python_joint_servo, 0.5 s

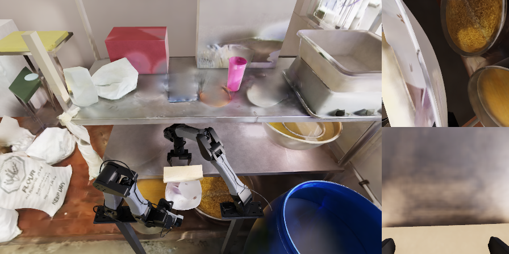R joints 44 139 116 -81 -12 43, 270 0 32, -32 -1 -95, -1 -100 1, 92. L joints -109 101 19 15 -51 31, 56 45 -7, 67 -49 -56, -43 37 -82, 5. Camera -429 -40 1036, 71 -2 -70, -3 -100 0
right.servo_j([0.760, 2.419, 2.031, -1.419, -0.210, 0.744])
right.gripper.move(0.092)
left.servo_j([-1.897, 1.756, 0.336, 0.257, -0.896, 0.539])
left.gripper.move(0.005)

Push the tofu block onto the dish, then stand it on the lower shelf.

right.servo_j([0.758, 2.418, 2.033, -1.418, -0.210, 0.740])
left.servo_j([-1.894, 1.748, 0.326, 0.267, -0.976, 0.545])
left.gripper.move(0.000)
